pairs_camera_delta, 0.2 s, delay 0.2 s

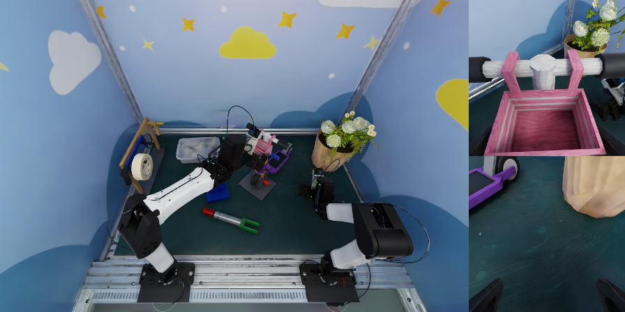R 379 144 949, 15 -25 96, 99 6 -14, 93. L 90 -26 768, 61 -31 73, 76 50 -43, 94. Camera 870, 0 -65 -76

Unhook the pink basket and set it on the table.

R: position x=+0 y=+0 z=+0 | L: position x=+0 y=-1 z=+0 rotation rx=+0.2 ry=+0.1 rz=-0.1 grip=-7
